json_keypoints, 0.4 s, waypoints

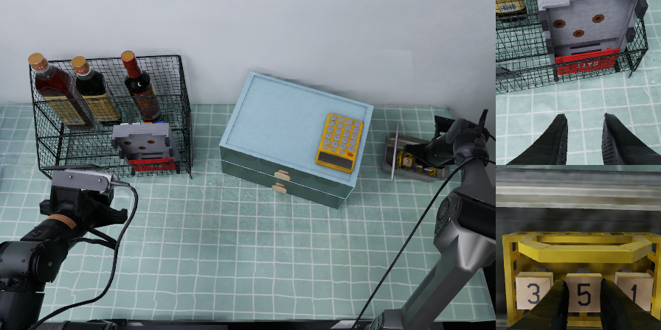R 431 -473 49, 17 -2 -98, -23 -97 -2, 19. L 246 265 281, 70 -9 -71, -12 -99 0, 18. Camera -1 1 937, 43 -1 -90, 0 -100 1
{"right": {"points": [410.4, -470.7, 167.0, 435.7, -454.1, 49.2, 427.0, -491.7, 48.4]}, "left": {"points": [162.0, 275.3, 366.6, 243.4, 245.7, 281.3, 248.0, 283.9, 281.1]}}

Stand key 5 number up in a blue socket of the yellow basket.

{"right": {"points": [407.8, -471.2, 161.6, 431.0, -459.0, 43.7, 424.9, -484.9, 42.8]}, "left": {"points": [162.0, 275.4, 366.6, 243.4, 245.6, 281.3, 248.0, 284.1, 281.1]}}
